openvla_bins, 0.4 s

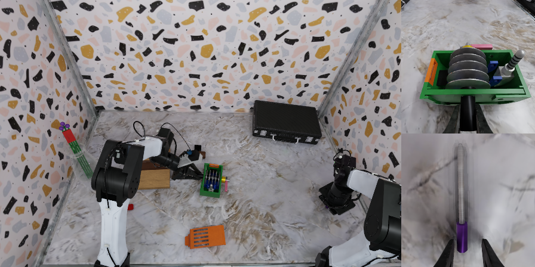R 485 271 884, 20 59 78, 40 68 -62, 33. L -11 162 918, 84 46 30, -15 73 -67, 18. Camera 848, 3 -66 -75

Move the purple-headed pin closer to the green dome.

128 128 128 128 128 128 87 128 128 128 128 128 128 33
